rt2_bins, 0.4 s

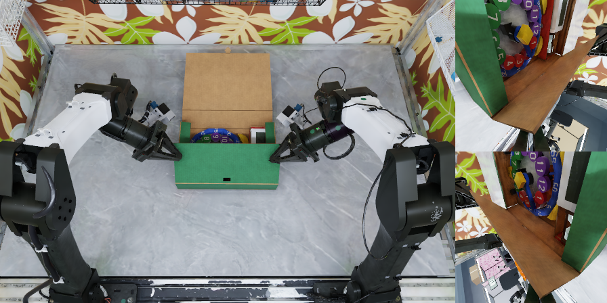R 310 -121 117, -23 80 -56, -4 -59 -81, 0. L 317 117 118, -23 -78 -59, 1 -61 80, 0. Camera -4 -2 854, 41 -1 -91, -1 -100 0

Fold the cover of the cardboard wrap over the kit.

0 143 128 109 127 129 128 255 142 128 109 128 129 128 255
